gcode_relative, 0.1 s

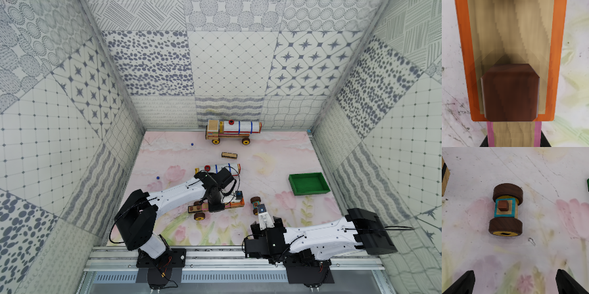R 121 -137 91, 71 -8 -70, 15 -95 26, 76. L 194 61 88, 3 -20 -98, -99 -12 -1, 31. Camera -112 59 894, 63 -1 -78, -1 -100 0

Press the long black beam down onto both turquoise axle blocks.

T1 G91 G1 X4.8 Y2.3 Z-3.8 A0.1 B0.0 C0.2 S76.1
T2 G91 G1 X0.0 Y0.0 Z0.0 A0.0 B0.0 C0.0 S0.0
